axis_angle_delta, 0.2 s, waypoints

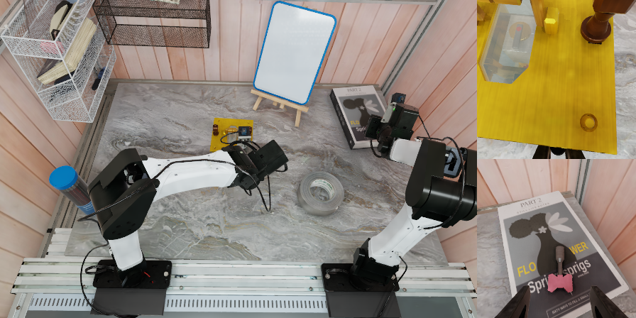R 464 -437 120, 82 -23 -52, -27 -96 -1, 52. L 288 16 122, 65 4 -76, 7 -100 0, 13. Camera -151 41 839, 54 -2 -84, 1 -100 2

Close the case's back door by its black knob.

right gripper: 5.2
left position: 0.0 0.0 0.2; gripper: 2.6
